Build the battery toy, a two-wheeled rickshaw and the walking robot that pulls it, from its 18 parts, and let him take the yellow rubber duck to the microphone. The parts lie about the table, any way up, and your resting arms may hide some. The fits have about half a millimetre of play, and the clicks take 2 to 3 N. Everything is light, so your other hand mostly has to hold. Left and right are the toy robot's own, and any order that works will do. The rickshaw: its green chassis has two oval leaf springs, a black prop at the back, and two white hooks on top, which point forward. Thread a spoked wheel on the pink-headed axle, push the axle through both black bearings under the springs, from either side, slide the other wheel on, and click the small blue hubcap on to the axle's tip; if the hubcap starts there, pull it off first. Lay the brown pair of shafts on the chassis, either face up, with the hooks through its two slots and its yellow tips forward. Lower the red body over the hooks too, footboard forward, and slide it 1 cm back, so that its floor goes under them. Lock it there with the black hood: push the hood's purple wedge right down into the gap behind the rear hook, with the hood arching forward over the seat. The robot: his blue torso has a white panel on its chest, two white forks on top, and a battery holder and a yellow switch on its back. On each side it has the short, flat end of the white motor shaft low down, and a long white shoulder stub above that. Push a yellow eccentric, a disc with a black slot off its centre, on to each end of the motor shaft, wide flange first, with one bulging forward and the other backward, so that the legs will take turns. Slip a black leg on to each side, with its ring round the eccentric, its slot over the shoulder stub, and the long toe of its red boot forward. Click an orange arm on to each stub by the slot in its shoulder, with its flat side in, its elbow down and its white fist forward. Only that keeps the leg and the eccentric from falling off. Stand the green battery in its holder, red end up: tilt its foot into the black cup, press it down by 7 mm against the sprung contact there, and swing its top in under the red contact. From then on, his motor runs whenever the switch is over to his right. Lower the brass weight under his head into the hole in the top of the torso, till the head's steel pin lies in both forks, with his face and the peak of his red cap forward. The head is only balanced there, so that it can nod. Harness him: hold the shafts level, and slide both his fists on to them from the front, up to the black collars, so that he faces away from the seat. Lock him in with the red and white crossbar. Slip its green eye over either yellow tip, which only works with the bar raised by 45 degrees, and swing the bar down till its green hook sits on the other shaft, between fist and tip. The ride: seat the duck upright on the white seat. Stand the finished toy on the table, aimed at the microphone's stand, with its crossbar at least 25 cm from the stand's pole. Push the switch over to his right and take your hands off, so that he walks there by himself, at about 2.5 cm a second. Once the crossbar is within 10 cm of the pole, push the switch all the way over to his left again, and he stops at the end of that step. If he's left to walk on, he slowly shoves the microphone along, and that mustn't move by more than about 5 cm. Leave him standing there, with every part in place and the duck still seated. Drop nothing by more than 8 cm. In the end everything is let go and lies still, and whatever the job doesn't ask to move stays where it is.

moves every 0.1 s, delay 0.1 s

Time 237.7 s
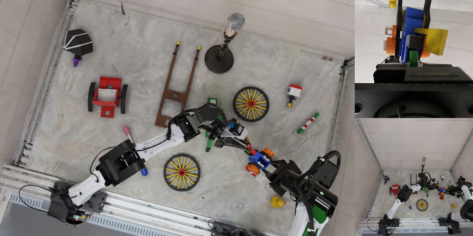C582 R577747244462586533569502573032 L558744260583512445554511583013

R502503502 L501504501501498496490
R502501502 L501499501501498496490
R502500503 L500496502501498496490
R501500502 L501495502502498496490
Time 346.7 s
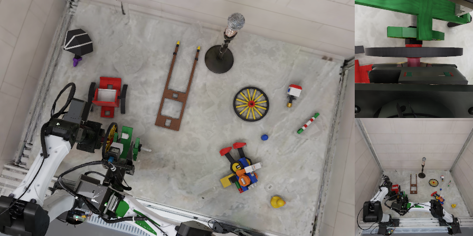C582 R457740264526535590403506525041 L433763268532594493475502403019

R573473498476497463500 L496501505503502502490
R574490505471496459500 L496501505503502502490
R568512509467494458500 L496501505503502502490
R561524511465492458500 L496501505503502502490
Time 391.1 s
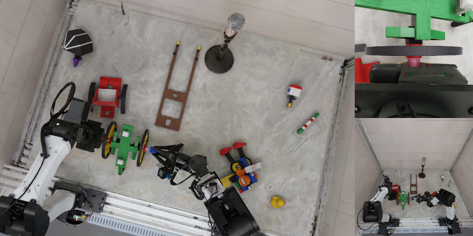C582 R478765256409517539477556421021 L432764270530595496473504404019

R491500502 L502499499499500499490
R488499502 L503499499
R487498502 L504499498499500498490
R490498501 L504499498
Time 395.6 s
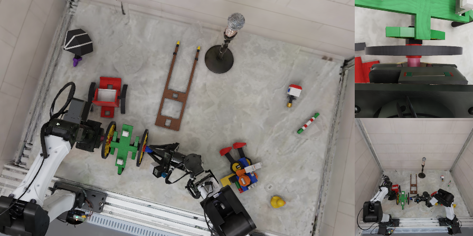C582 R475765257409517538477555420022 L432763270529596496473504404020

R502501500500500500513
R504504499
R509505497498500499508 L497501501
R513507495497500498506 L497501501
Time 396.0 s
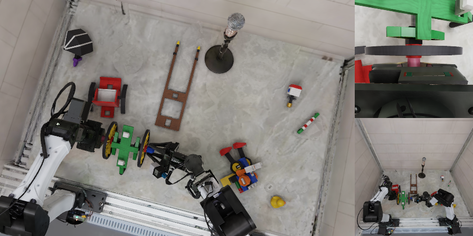C582 R475764257409515538476557421037 L433763269532595495473504404020

R517508494497500498500 L497501501
R519508493497500498500 L497501501
R516504493 L497501501
R514502493 L497501501
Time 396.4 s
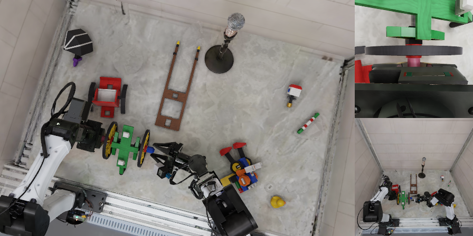C582 R479765256409516539476556420042 L433763269532595495473503404020

R509500494 L497501501
R509501494 L497501501
R510502494 L497501501
R513503494 L497501501
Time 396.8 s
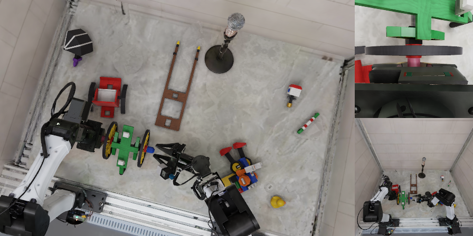C582 R481765256409516538476556421042 L433763269532595495473503404020

R512502495 L497501501
R508502495 L498500501
R505502495
R504503495
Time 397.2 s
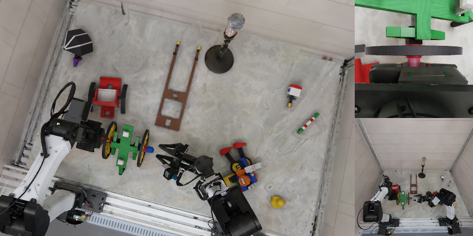C582 R483765255409516538476556421042 L433764269531595495473503404020

R504503495
R504503496
R504503496
R504503496
R504504496
R504503496
R503504497
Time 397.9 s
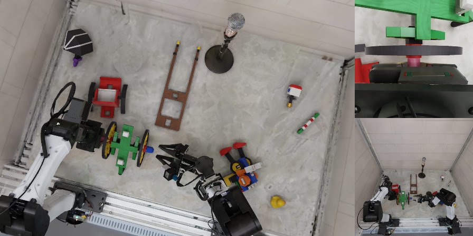C582 R483765255409515538476556421042 L432764269530595495473503404020

R503504497
R503505497498500498500
R503505497498500498500
R503505497497500498500
R503505497497500498500
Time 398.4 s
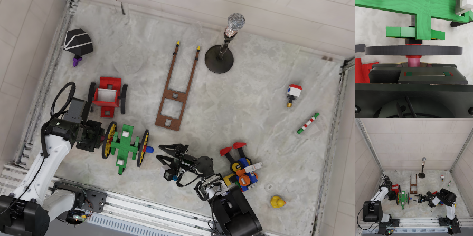C582 R483764255409515538477557421042 L432763269530595495473503404020

R503505497497500498500
R503506497497500498500
R503506497497500498500
R503507497497500498500
R503506497497500498500
R503506497497500498500
R503506497497500498500
R503506497497500498500
R503506497496500498500
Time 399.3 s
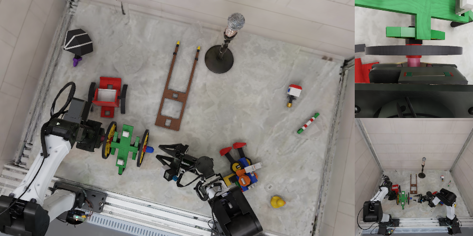C582 R483764255409515538477557421042 L432763269530595495473503404020

R503506498497500498500
R502505499
R502504499
R501503499
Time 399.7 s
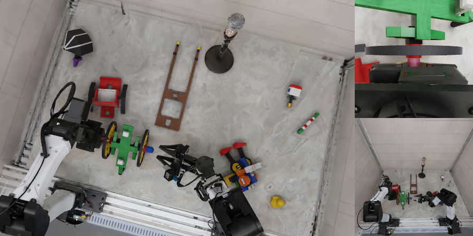C582 R484765255409517538477556421042 L432763269530595495473503404020

R501503499
R501503499
R501502499
R501502499 L500503500
R501502499 L500506500
R501503499 L500509500499500498490
R501502499 L500512500
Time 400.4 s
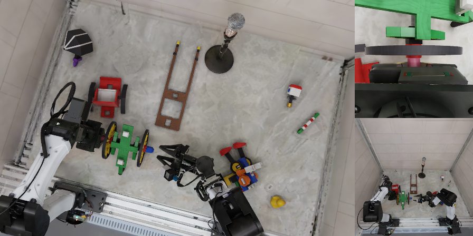C582 R484765254409517538477556420042 L432764269530595495473503404020

R501502499 L500511499
R501502499 L500509498
R501502499 L501506498
R501502499 L501506498
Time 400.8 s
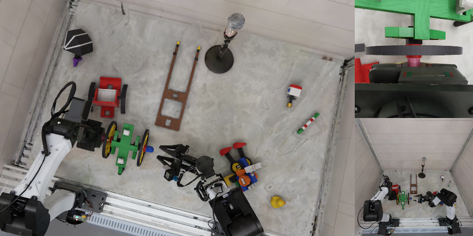C582 R484765254409517538477556420042 L432765270530595495473503404020

R501502499 L501506497
L501506497
L501506497
L501506497
L501506497
L501504497
L500503499
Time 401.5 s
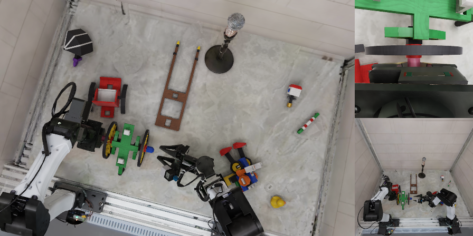C582 R484766254409518538478555420042 L433766270531595494473503404020

hold
hold
hold
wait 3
L499500499500500500514
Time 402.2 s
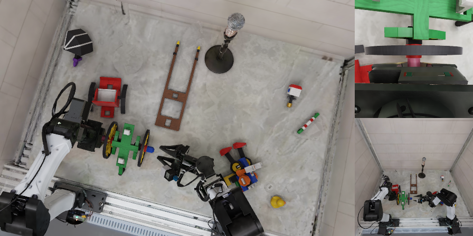C582 R484766254409518538478555420042 L433766270532594494473503404020

L500499499500500500507
L499497500500500500519
L497494501500500501512
L494485501500500501508
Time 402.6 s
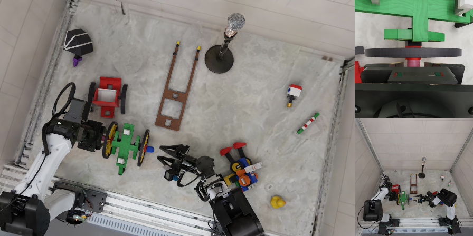C582 R484766254409518538478555420042 L433766269534594494473503404036

L491476502
L491470502
L491470500
L493478496
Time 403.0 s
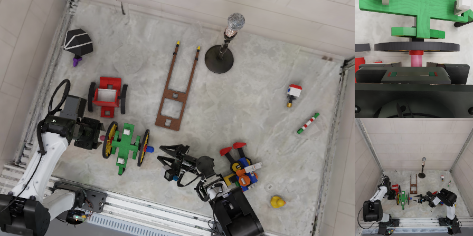C582 R484766254409518538478555420042 L432761271534594494474504404040

L494485495
L496490495
L497492498
L497491499
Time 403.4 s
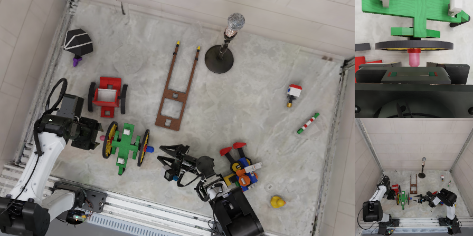C582 R484766254409518538478555420042 L431759270534594493473502404040

L497492500
L497492500
L497492501
L497492500
L497492500
L497492500
L497492500
L497492500
L497492501
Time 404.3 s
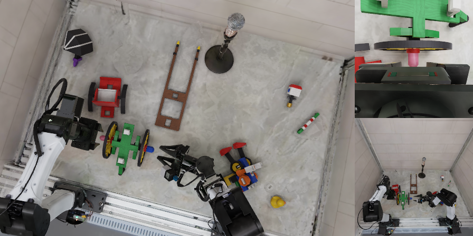C582 R484766254409518538478555420042 L431758270534594493473502404040

L497494501
L497498501
L498500500
L498500500
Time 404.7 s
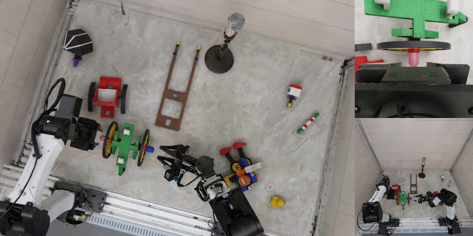C582 R484766254409518538478555420042 L431757270534594494473503404040

L498500501
L498500501
L498500501
L498500501
L498500501
hold
L491484502506506500488
L484468503511513497488
L476460511519522497492
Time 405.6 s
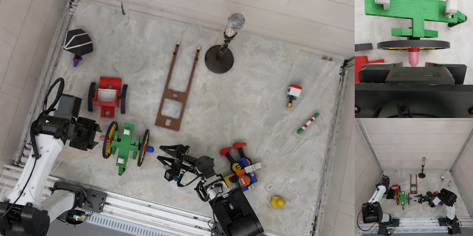C582 R484766254409518538478555420042 L429754271534594495471506404032

L473461515524529497500
L476486526525534499500
L480506537526537500500
L483520549528538502500
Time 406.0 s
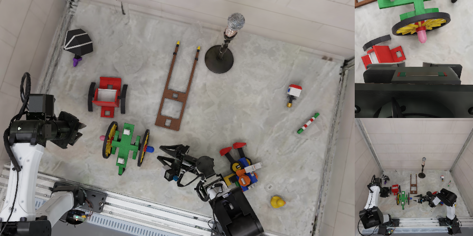C582 R484766254409518538478555420042 L419744276535593510452527417028

L484527558531538504500
L483529562533538507500
L483527566535537509500
L482525568536536511500
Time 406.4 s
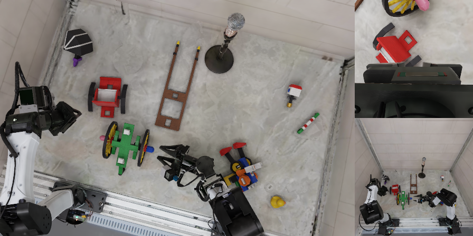C582 R484766254409518538478555420042 L412751290536591521427541445028

L481525569536535513500
L481524568536534515500
L481523568537534517500
L481522567537533519500
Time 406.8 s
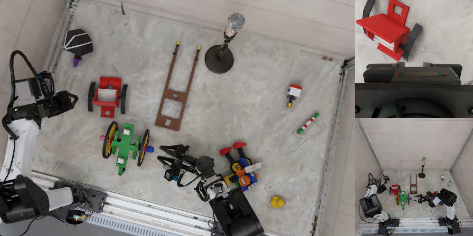C582 R484766254409518538478555420042 L405760306534588535411541483028

L480521567537532520500
L481518565535530521500
L482516562534529522500
L488512558530524520500
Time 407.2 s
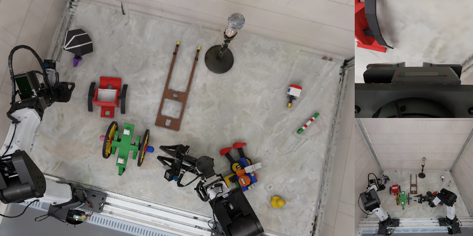C582 R484766254409518538478555420042 L398769321530582548405524518028

L492507556527520517500
L498504547521514511500
L504504539516509507500
L506502527512506503500
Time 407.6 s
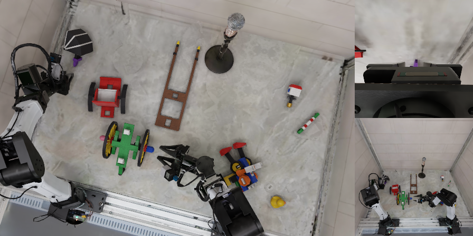C582 R484766254409518538478555420042 L395775333527578557407506536028

L505500519509504502500
L505498515507503501500
L505497513507503500500
L505498512506503500500
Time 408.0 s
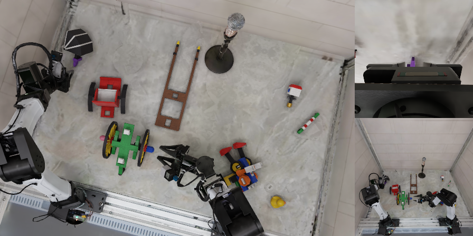C582 R484766254409518538478555420042 L394776336526576560407503538028

L505500511506503500500
L505500510505503500500
L505500510505503500500
L505500510505503500500
L505500510505502500500
L505501510505502500500
L505501510505502500500
L505501510505502500500
L505501510505502500500
L505501509505502500500
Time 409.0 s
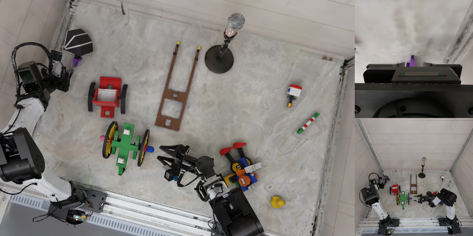C582 R484766254409518538478555420042 L394775336526575560408502538028

L505501508504502499500
L503499506503502499500
L502498505503501499500
L502498504503501499500
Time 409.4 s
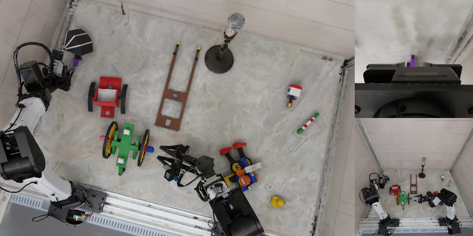C582 R484766254409518538478555420042 L395776338526574561408501539028

L502498504503501499500
L502498504503501499500
L503499504
L503499503
L503499503
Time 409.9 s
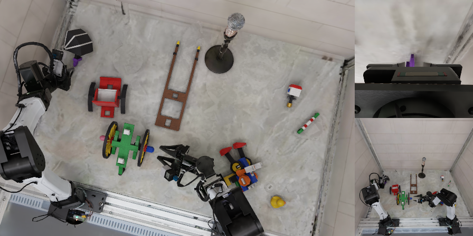C582 R484766254409518538478555420042 L395776338526574562408500539028

L503500503
L503500502
L505504507
L508508510
L509510513
L507506512
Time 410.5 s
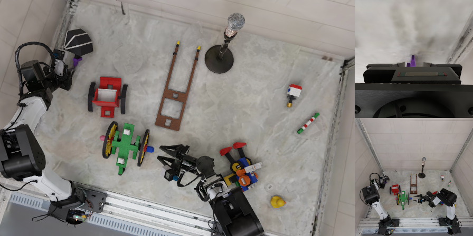C582 R484766254409518538478555420042 L396777339527574561408500540028

L503502512
L501500512503499499500
L501501512
L503504511
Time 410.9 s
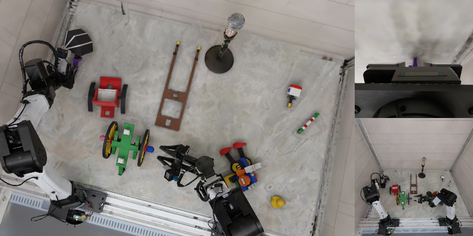C582 R484766254409518538478555420042 L397779341528574561409500541028

L503505511
L503504511
L501502509
L500500507
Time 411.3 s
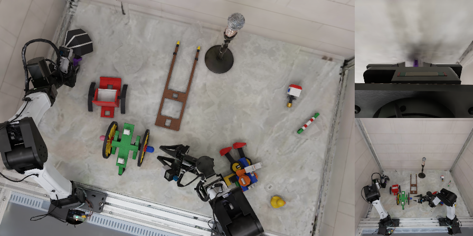C582 R484766254409518538478555420042 L399781343528574561409501541028

L499498506
L499499505
L499499505
L499499505
L499499505
L499499505
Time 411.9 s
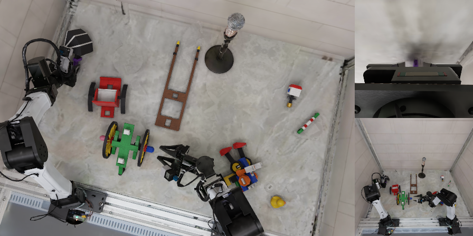C582 R484766254409518538478555420042 L399781343528574561409501541028

L499499504
L500499503
L500499502
hold
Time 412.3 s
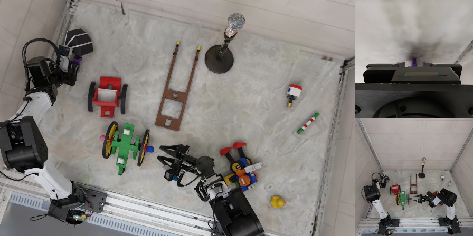C582 R484766254409518538478555420042 L398781344528573563408501540028

hold
hold
L500500501500501500472
L501500500500501500472
L501500500500501500490
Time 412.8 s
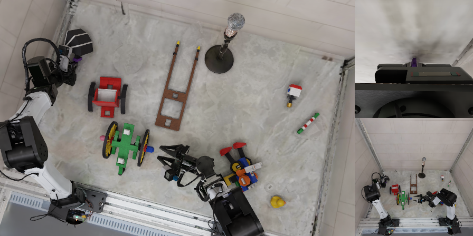C582 R484766254409518538478555420042 L398781344528573563408500540010

L501501499500500500492
L501501499500500500492
L501501499500501500492
hold
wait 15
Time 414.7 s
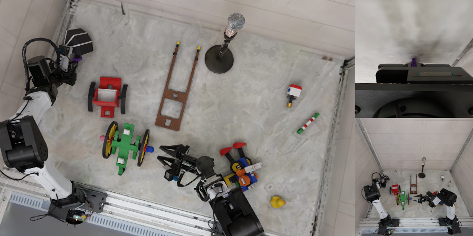C582 R484766254409518538478555420042 L399781345528572563409500541009

hold
L499491499
L499482500
L506467499503503502492
L513452498506507504492
L528444498514514507492
L542442498522521510492
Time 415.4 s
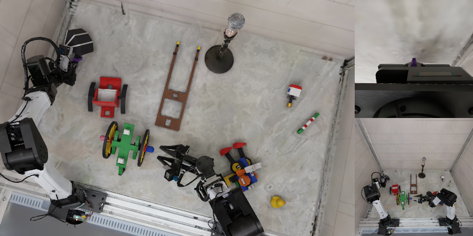C582 R484766254409518538478555420042 L400777344529572563410498544009

L552450496526526512492
L553456497529527513492
L550454500532527514492
L549448502535526514492
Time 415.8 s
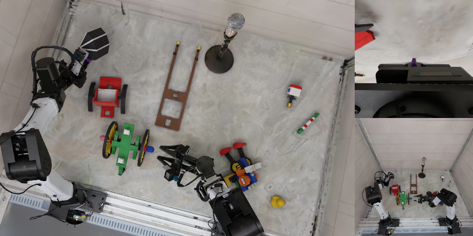C582 R484766254409518538478555420042 L416768341539563567425480563009

L549443503538526514492
L551441502539525514492
R504493506491505502500 L551442501540524513492
R508486512482509503500 L551443499540524513492
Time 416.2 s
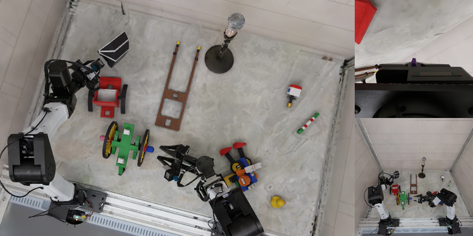C582 R484765254409518538478555420042 L432760341551549570448453571009

R513478520471514505500 L550443498541523512492
R516477525464518506500 L550444497541522511492
R517480528459521506496 L550446496541521510492
R517487526455522506500 L550450495540520510492
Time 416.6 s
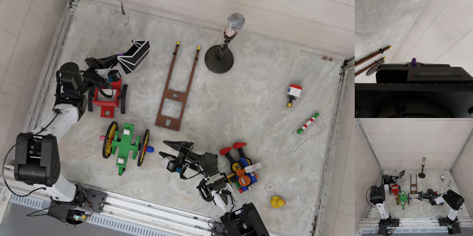C582 R487755260413520544465537414041 L448749340565531570472425560009

R518491525453524507495 L550452496541519509492
R520491524453525507500 L550455498541518509492
R521490524454526508500 L550456498541517508492
R521487524455527509500 L550456497541516507492
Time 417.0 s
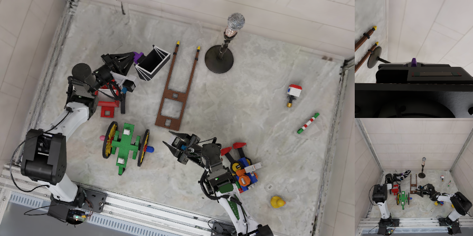C582 R492746269421532552445500416036 L464739339577514562491406532009

R521486523457528509500 L550456496542515506492
R521485522458529510500 L550457495542515505492
R522484522459531510494 L547460495541513503492
R522482521460532510494 L546462495539512502492
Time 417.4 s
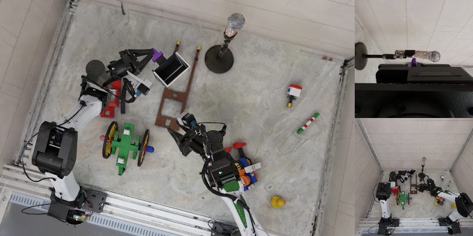C582 R497738278431545557428466439035 L481729338588497548500400495009

R523482521462533510495 L539467495535509501492
R523485521462533510500 L534470495531508500492
R524492521462534510500 L524475497524505500492
R524496521461535509500 L518479499519503499492
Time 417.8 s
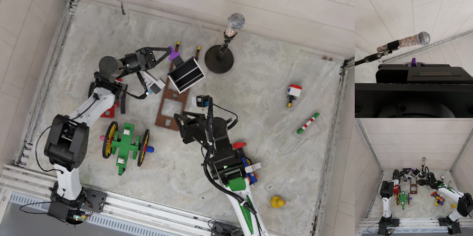C582 R502725287442555560421443476029 L495722336593485532498408461009

R524496520463536509495 L510486501511501499492
R524493520464537509495 L505490502506499499492
R524494517467537508500 L502493503503498499492
R524496516468537508500 L500494504
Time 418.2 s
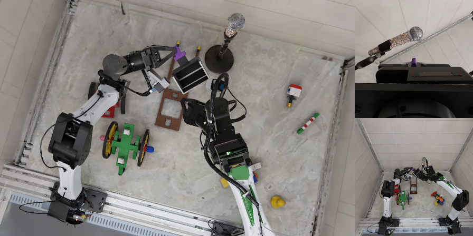C582 R507716296454566559428433519025 L498719335595482527497413450009

R520506513472532506500 L500494503
R516515513476527504500 L500494503
R510528509481518501500 L500494504
R505534508486512499500 L500494504
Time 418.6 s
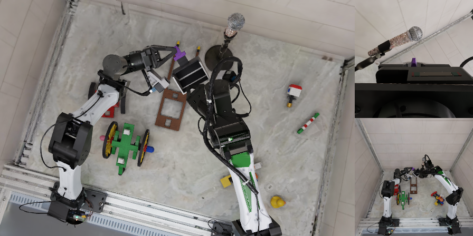C582 R511712303464575556444435551025 L498719335595481527497414449009

R504528505491507498500 L501494504
R503518504495504498500 L500494504
R502512503497503498500 L500494504
R502511503497502497500 L501494504
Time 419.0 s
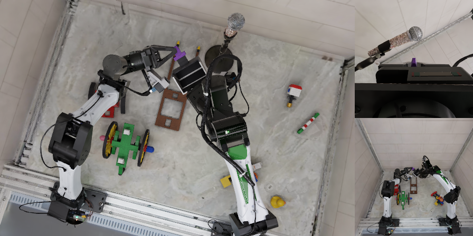C582 R512716304466578552448438559025 L498719335595481527497414449009

R502511503498502497500 L500494504
R502511503498502497500 L500494504
R501511503498502497500 L501494504
R501511504498502497500 L500494504
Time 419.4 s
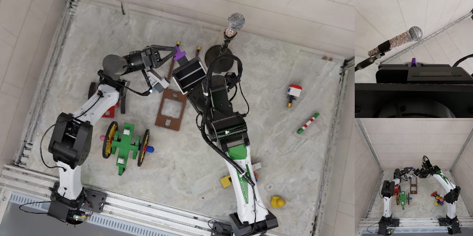C582 R512717304467579552448439560025 L498719335595481527497414449009

R502511504498502497500 L500494504
R502511504498502498500 L501494504
R502511504498501498500 L500494504
R501511503498501498500 L500494504
R500511503498501498500 L501494504
R500511503498501498500 L501494504
R500511503498501498500 L500494504
R500511503498501498500 L500494504
R500511503498501498500 L500494504
R501510503498501498500 L501494504
